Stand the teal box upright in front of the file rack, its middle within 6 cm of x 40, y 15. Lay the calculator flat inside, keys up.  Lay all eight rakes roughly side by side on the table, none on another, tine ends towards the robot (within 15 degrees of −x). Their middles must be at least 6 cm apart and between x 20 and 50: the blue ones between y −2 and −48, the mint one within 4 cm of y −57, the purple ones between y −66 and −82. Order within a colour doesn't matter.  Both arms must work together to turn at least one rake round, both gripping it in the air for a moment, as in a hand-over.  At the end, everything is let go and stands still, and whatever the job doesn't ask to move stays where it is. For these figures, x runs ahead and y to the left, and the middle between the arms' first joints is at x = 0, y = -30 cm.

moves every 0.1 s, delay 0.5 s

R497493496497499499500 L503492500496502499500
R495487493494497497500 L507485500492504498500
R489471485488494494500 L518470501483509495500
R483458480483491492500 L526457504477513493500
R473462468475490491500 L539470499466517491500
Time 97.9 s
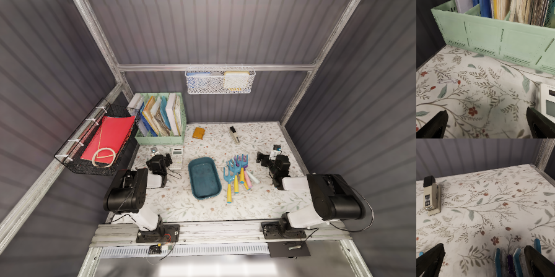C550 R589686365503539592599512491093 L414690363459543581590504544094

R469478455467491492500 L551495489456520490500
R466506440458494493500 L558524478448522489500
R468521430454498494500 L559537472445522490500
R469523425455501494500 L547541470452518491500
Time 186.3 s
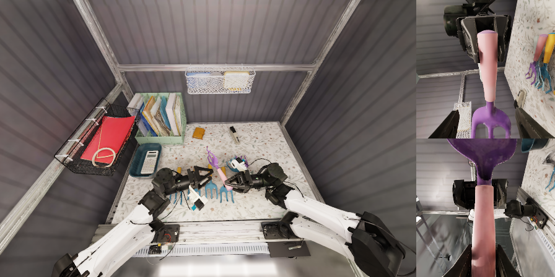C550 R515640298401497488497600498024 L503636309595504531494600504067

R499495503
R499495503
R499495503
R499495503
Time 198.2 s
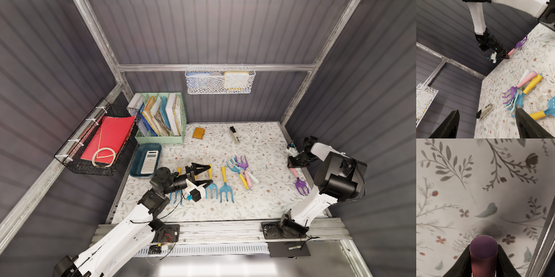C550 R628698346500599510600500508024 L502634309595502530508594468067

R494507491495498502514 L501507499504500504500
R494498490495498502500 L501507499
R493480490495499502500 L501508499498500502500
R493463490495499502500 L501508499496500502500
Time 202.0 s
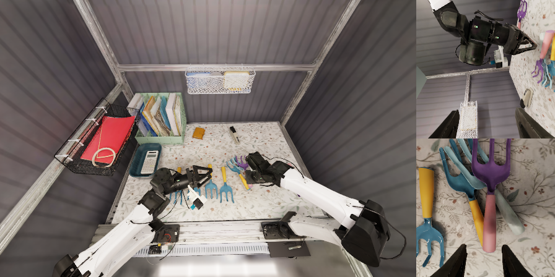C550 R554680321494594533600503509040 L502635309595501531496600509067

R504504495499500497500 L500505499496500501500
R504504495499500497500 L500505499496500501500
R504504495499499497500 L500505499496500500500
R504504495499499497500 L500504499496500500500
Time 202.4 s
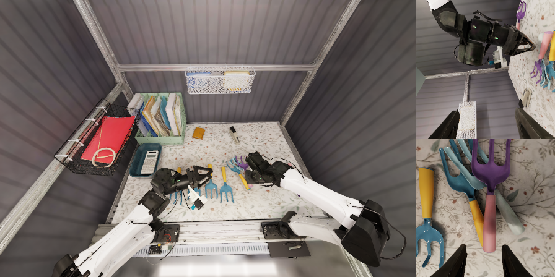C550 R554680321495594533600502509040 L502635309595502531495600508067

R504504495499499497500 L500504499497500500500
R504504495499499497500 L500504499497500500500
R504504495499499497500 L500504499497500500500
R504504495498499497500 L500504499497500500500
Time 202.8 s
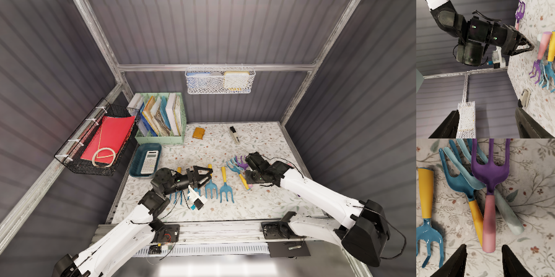C550 R554680321495594533600502509040 L502635309595503531495600507067

R504504495 L500503499497500500500
R503503496 L500503499
R503502497
R503502497
R503502497
R502502497
R502502497
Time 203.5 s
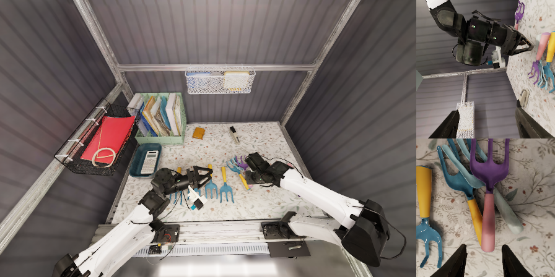C550 R555680321496594533600501509040 L502636309595503531495600506067

R502502497
R502502498
R502502498
R502502498
R501502498
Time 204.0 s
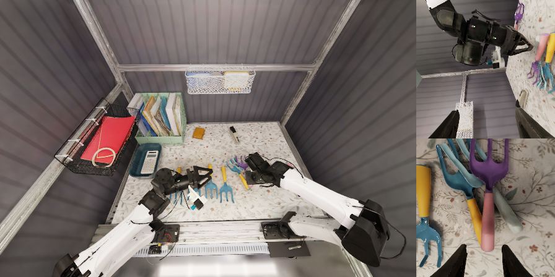C550 R555680320496595532600501509040 L502636309595503531495600505067

R501502498
R501502498
R501502498
R501502498
R501501498
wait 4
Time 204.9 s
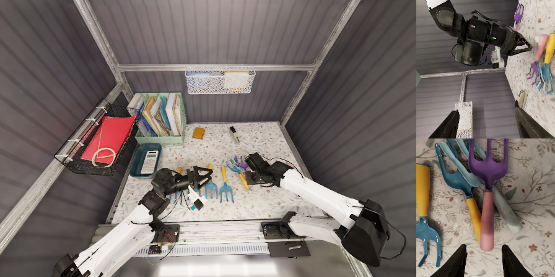C550 R555681320497595532600500509040 L502636309595503531495600504067

R500504501499500500500
R500508501498501500500
R501518502495501500510
R501526503493501500510
R499529504494501501505
R497528505496501503500
R495520505499501504500
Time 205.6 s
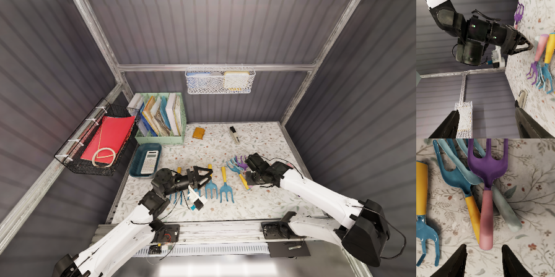C550 R555681319498595531599499510040 L502636309595503531495600504067

R494514506501501505500
R494509507501501505500
R494509506501501504500
R495508506500501504500
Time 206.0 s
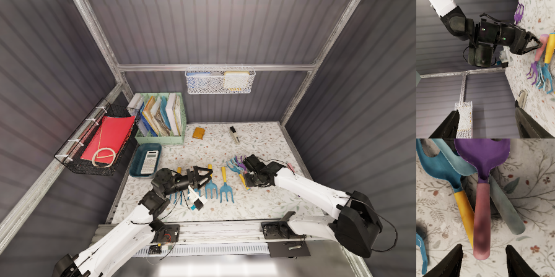C550 R557690318502597523599496510049 L502636309595503531495600504067

R496509504500501503500
R496507504500501503460
R497505504500501503460
R499504503500501502477
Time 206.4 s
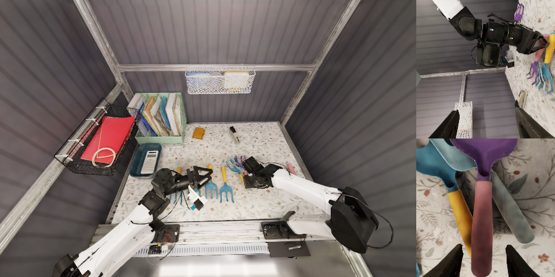C550 R557694319501597524599497510049 L502636309595503531495600504067

R502505501499502501484
R502499501499502501484
R502493501499502501484
R502478500
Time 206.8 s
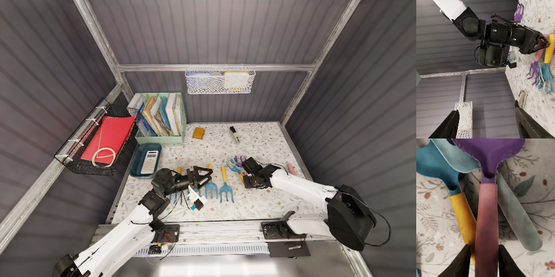C550 R555696320498597525599499510024 L502636309595503531495600504067

R501462501
R499447503501502503490
R497440504502502504490
R490447501502504512490
R483456497501507519490
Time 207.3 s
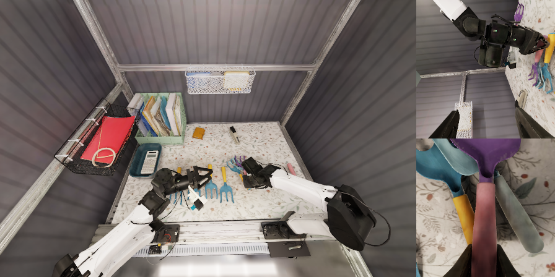C550 R556694319500597523599498511024 L502636309595503531495600504067

R467464496502510534490
R452466498503513547490
R440463499502512559490
R434460499501509565490
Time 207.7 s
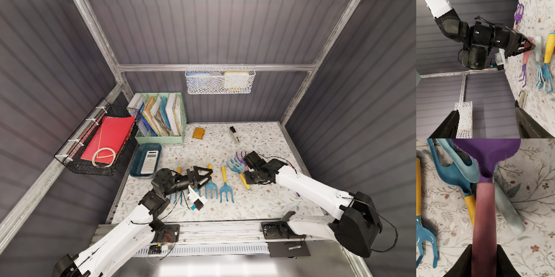C550 R554679320495596526599503510024 L502636309595503531495600504067

R430450496499502568490
R429437493498495570490
R434425485498486569490
R440417477498479568490
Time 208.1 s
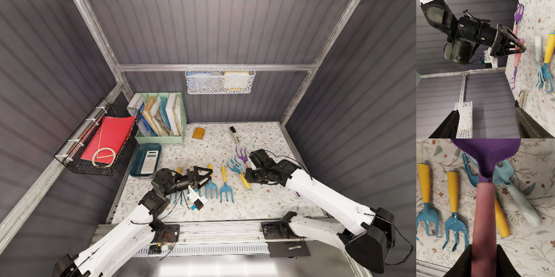C550 R546672317468590530594533501024 L502636309595503531495600504067

R451416469500473561490
R461416462502469554490
R473423463505470543490
R482433465507472534490
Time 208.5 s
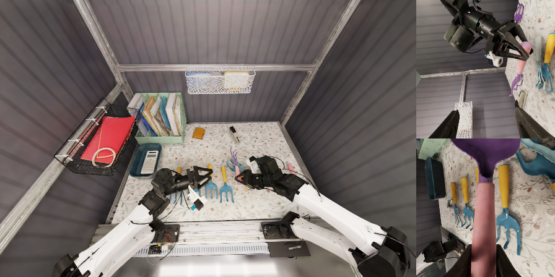C550 R529666313425560527560579493024 L502636309595503531495600504067

R492447473508480524490
R497460480509485517490
R500471485508490512490
R500479490507493508490
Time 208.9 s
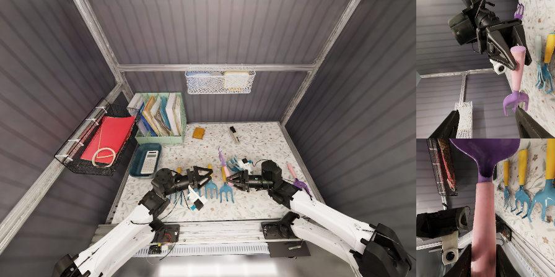C550 R516650305401514505514599493024 L502636309595503531495600504067

R501484492506495506490
R501486493506496505490
R501487494506496505490
R501487494506496505490
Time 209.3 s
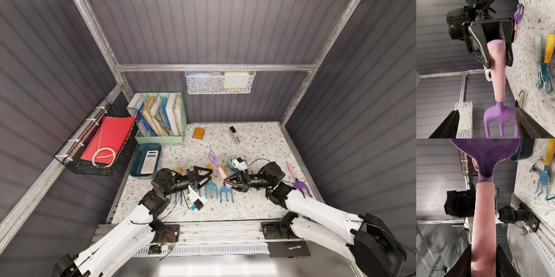C550 R515642301400500494501600496024 L502636309595503531495600504067

R501488494506496505490
R501488494505496505490
R501489495505497504490
R501489495505497504490
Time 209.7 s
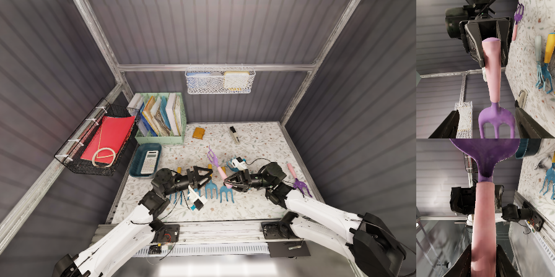C550 R515641300400500493500600496024 L502636309595503531495600504067

R501489495505497504490
R501489495505497504490
R501489495505497504490
R501489495505497504490
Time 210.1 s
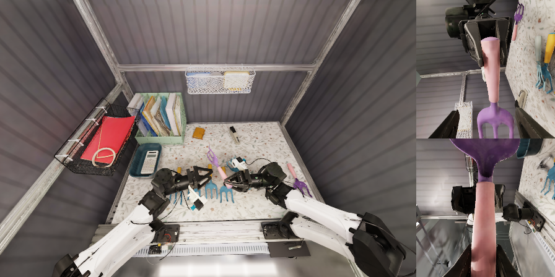C550 R515641300400499493499600496024 L502636309595503531495600504067

R501489495505497504490
R501490495505497504490
R500491496504498503490
R500494498503499502490
R500496499
R500497499
R500497500
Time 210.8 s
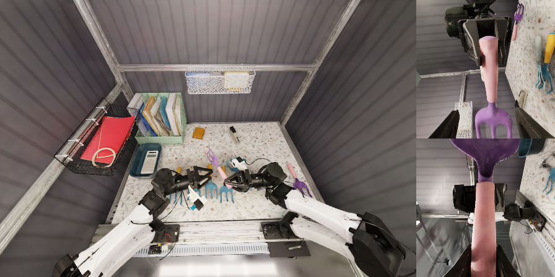C550 R515640299400497491497600499024 L502636309595503531495600504067

R500497500
R500497500
R500497500
R500498500
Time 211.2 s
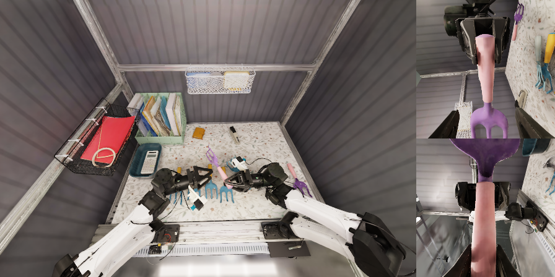C550 R515639299401496490496600500024 L502636309595503531495600504067

R500498500
R500498500
R500498500
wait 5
L505499500498498503500
R500499500 L510499500497495506500
L521499502495491510500
L528497508494487513500
L531501517495486512491
L530507524496486510491
L521510525497488507492
L515503520499491503500
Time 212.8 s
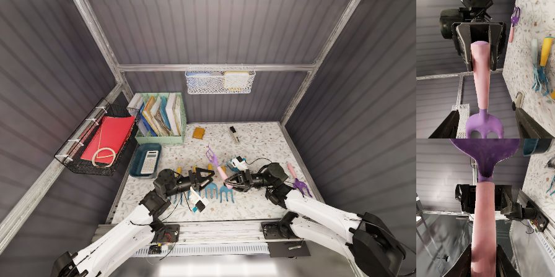C550 R515639299401496490496600500024 L506637306595508531491600502067

L507489515502494498500
L505484510502496496500
L503484507502498496460
L504484506502498496460
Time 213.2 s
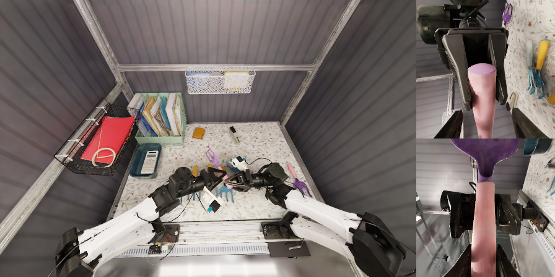C550 R515639299401496490496600500024 L518642309590524537477597494058

L503490505500499497469
R500498500 L501498504498499499486
R500498500 L502498504498499499486
R501498500 L502498505499498499486
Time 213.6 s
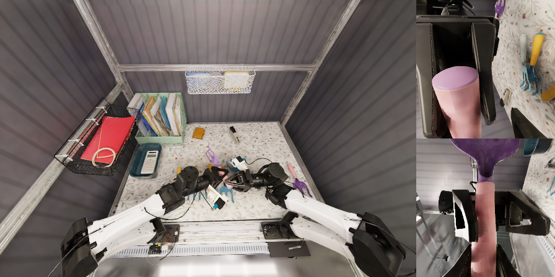C550 R515639298401496490496600500024 L519641311588523541477597495038

R501498500501500500533 L502498504
R501498501501500500533 L501498504
R506499501501500500525 L498497502
R510500502 L495495500
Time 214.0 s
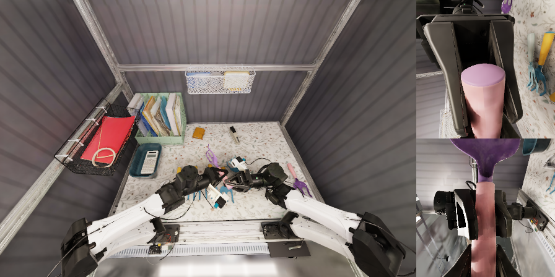C550 R515639298401496490496600500024 L519639312589521541478598496022

R519502504 L491493498491498494490
R526504505 L487491496483497490490
R523508509496499498500 L489492495465495481490
R516510511494497497500 L492494497449493473490
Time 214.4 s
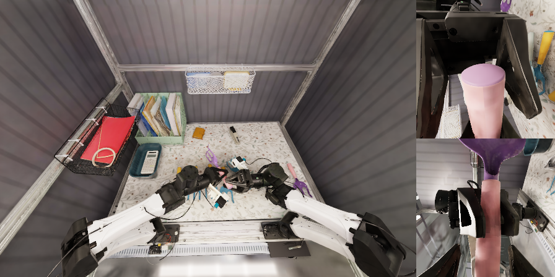C550 R515639298401496489495600501056 L519640312588522542477597496022

R505509516493496497500 L496497498435492468490
R499508521492496497500 L499497498427491464490
R496501524494497498500 L501492498423491462490
R496497526496498499500 L502489498422491460490
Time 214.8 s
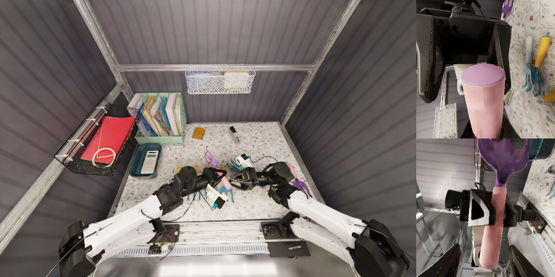C550 R522637302401494491494600506056 L516638311589521541488597477022

R496497527496498499500 L502487500420491461490
R495499527495498499500 L502488500419492462490
R496500526495498498500 L503488501419494463490
R497500523495499498500 L502489500418495464490
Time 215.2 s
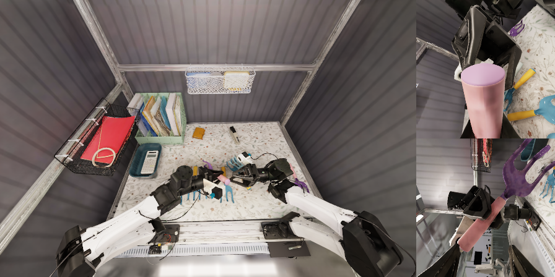C550 R522639307401496489496600501056 L515641312590521538515567427022

R498500518495499498500 L502489500419496466490
R498503515495500498500 L502487500420497467490
R499505511494500498500 L502487500426498470490
R500505509494500498500 L501488500432499473490
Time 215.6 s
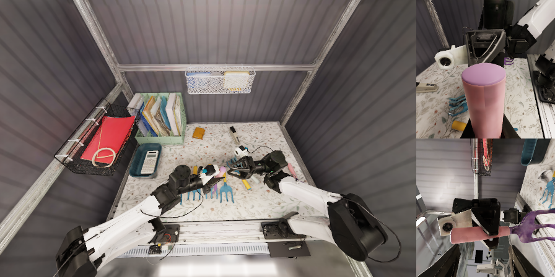C550 R520638315401496486496600501056 L514641312593517533535489407022

R501504507495500498500 L500488500446500478490
R501503507495501498500 L500488501458500482490
R501503507495501498500 L500488501473500487490
R501504506495501498500 L500489502484500491490
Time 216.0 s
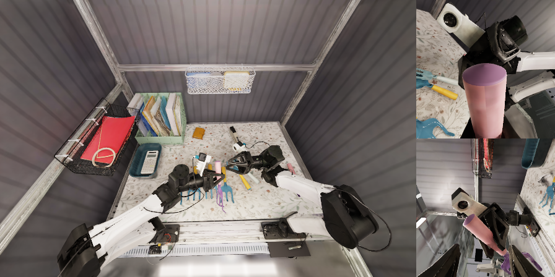C550 R519637319401496485496600501056 L515643312595514528527418449022

R501505506494501498500 L500491502492500494490
R501505506494501498500 L499492503497500495490
R501505506494501498500 L499492503500500496490
R501505506494501498500 L499493503501500497490
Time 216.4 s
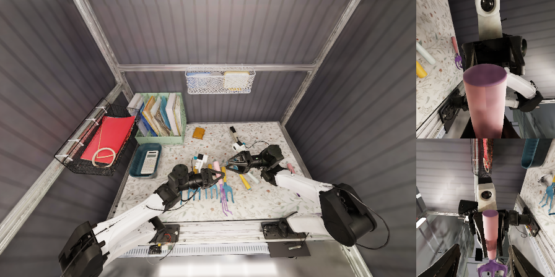C550 R519637319401496485496600501056 L515643310597510523511401497022

R501505506494501498500 L499493503502500497490
R501504506495501498500 L499493503502500497490
R500504504496500499500 L499493503502500497490
R500503502497500499500 L499494503503500497490
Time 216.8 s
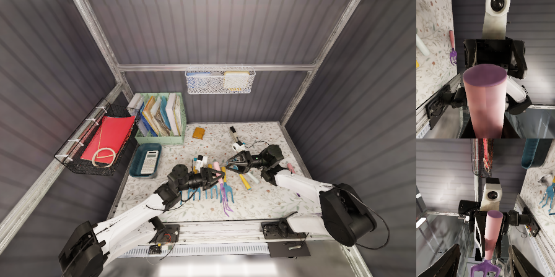C550 R519637319401496485496600501056 L515642310597509523509400503022

R500502501 L499494503503500498490
L499494503503500498490
L500493504503500498490
L499493504503500498490
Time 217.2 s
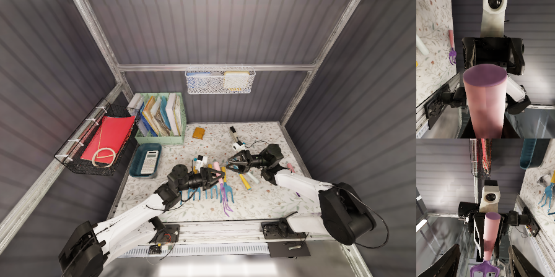C550 R519638320401497486497600498056 L515642310597509523508400503022

L499493504503500498490
L499493503503500498490
L500493503503500498490
R496500498499501499500 L500495502502500498490
R491502496499501497500 L500496502501500499490
R480503493499502495500 L500496502
